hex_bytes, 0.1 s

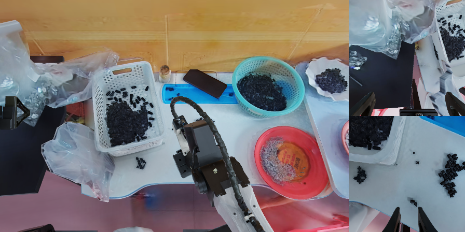R 33 624 201, -24 86 46, 89 1 45, 26. L -374 431 230, -1 89 45, 100 1 -1, 93. Camera 728, 0 89 46, 100 0 0

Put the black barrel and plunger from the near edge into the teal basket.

7A981983B8008077F0B66800800800800800800000
